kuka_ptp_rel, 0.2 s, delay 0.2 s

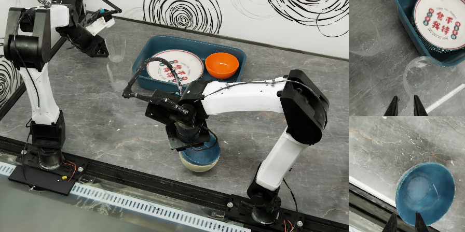R joints 85 76 53 -58 23 52, 84 -66 127, 41 12 -91, 50 -86 11, 21. L joints 12 89 60 -35 28 31, 367 300 136, 48 -36 -80, -47 -87 11, 20. Camera -765 -302 1089, 68 22 -70, 31 -95 0

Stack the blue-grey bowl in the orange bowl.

R: PTP_REL {A1 1.75, A2 0.33, A3 0.42, A4 -0.92, A5 0.46, A6 0.47}
R: GRIP(21.9)
L: GRIP(20.6)
